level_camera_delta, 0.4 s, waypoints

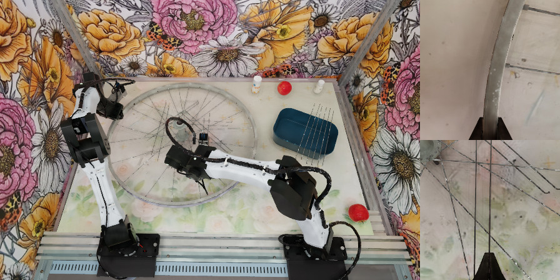R -25 836 379, 7 88 47, 100 -4 -7, 1. L -394 897 646, 17 95 26, 93 -7 -36, 13. Camera 928, 0 86 51, 100 1 0

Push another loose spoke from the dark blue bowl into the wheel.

R501503500499499500499 L500500500500500500495
